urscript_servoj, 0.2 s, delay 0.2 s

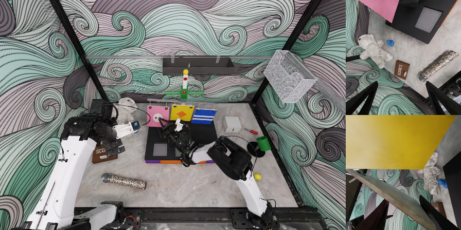R joints 47 132 69 74 5 96, 414 128 176, 72 66 20, 7 21 -97, 63. L joints -2 72 84 -77 -2 64, 266 297 258, 41 2 -91, -83 -39 -38, 96. Camera -55 59 792, 65 0 -76, 0 -100 0
servoj([0.8178, 2.3035, 1.1977, 1.2946, 0.0814, 1.6716]) # right
rq_move(89) # right
servoj([-0.0424, 1.2627, 1.4594, -1.3483, -0.0342, 1.1256]) # left
rq_move(2) # left

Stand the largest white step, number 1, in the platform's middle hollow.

servoj([0.8225, 2.2167, 1.1968, 0.9416, 0.0820, 1.9101]) # right
rq_move(63) # right
rq_move(0) # left
